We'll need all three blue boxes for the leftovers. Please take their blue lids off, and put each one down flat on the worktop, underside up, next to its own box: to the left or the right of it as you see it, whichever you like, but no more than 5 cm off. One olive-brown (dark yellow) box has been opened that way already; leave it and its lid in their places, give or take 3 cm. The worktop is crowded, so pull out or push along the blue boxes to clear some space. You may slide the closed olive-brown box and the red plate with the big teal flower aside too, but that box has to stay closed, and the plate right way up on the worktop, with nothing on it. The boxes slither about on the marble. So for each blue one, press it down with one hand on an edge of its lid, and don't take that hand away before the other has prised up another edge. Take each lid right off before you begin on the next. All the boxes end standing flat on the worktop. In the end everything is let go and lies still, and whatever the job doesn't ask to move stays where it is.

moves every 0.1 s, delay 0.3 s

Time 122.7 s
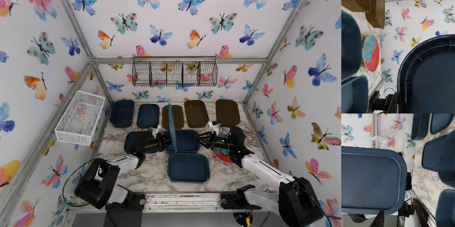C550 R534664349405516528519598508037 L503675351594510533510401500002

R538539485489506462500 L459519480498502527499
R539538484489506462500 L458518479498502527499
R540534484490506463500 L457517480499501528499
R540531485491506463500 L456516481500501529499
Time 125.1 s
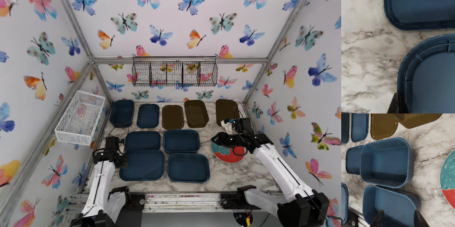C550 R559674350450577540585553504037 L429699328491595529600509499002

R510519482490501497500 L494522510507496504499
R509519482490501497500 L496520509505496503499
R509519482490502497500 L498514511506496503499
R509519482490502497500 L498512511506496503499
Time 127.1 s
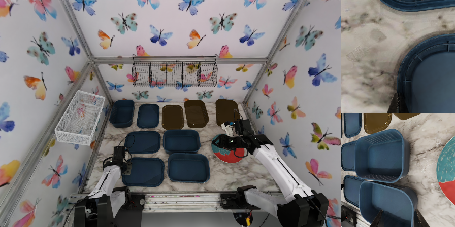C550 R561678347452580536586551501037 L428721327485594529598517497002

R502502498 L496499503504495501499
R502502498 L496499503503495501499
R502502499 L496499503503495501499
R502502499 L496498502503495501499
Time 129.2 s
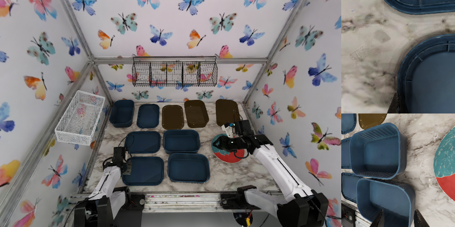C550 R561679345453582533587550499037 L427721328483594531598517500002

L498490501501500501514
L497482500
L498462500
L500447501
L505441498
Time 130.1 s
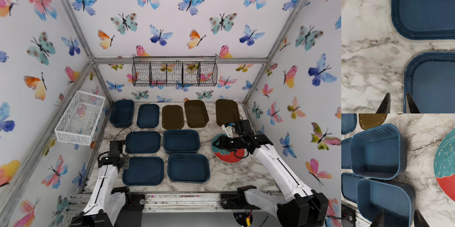C550 R561679346453582533587550499037 L428703332483591538598518501020

L499496488494497501500
L498499492496498501500
L498498496
L498497499
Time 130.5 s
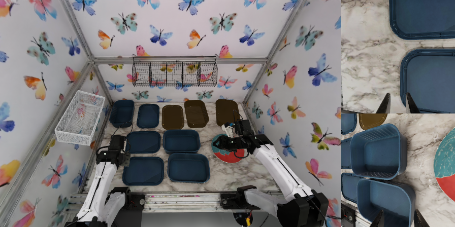C550 R561679346453582533587550499037 L431694330483592534598517501020

L498497500
L498497500
L498497500
L498496500
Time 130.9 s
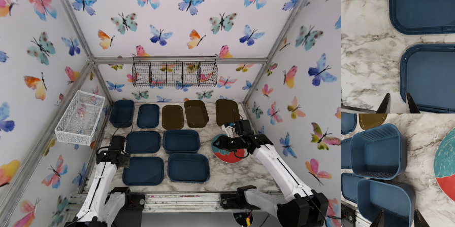C550 R561679346453582533587550499037 L431695328483593532598517501020

L498497500
L498496500
L498496500
L498496500
L498496501
L498496501
L499497501
L499497501
L499497500
L499497500
L499497501
L499497501
L499497501
L499497501
L499497501
L499497501
L499498501
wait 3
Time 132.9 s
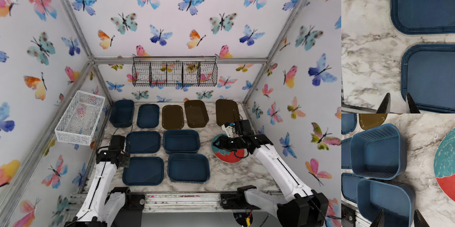C550 R561679346453582533587550499037 L430694329482593532598518502020

hold
hold
hold
hold
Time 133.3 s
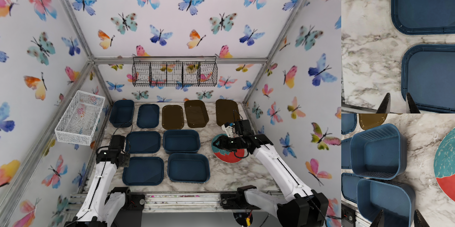C550 R561679346453582533587550499037 L430694329482593532598518502020

hold
hold
hold
hold
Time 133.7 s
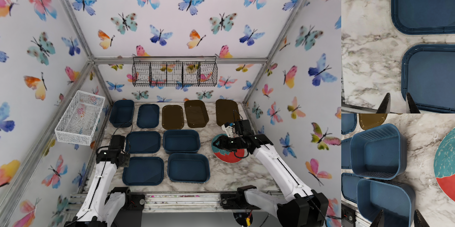C550 R561679346453582533587550499037 L430694329482593532598518502020

hold
hold
hold
hold
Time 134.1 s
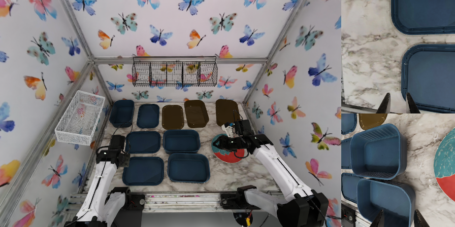C550 R561679346453582533587550499037 L430694329482593532598518502020

done
